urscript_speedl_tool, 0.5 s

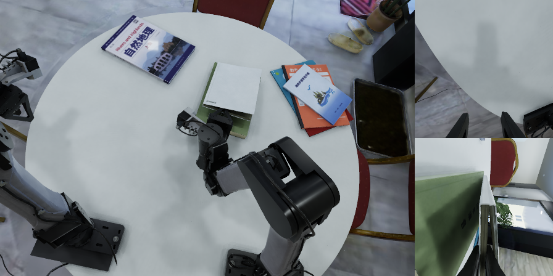R 142 641 375, 28 22 94, 4 -98 21, 8. L -362 606 306, 24 97 -5, 87 -24 -43, 39. Camera 717, 13 90 41, 99 -15 0

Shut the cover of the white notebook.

speedl(in_tool([0.000, -0.021, 0.005, 0.24, 0.01, -0.01]), a=5) # right
rq_move(192) # right
speedl(in_tool([0.000, 0.000, 0.000, 0.00, 0.00, 0.00]), a=5) # left
rq_move(144) # left
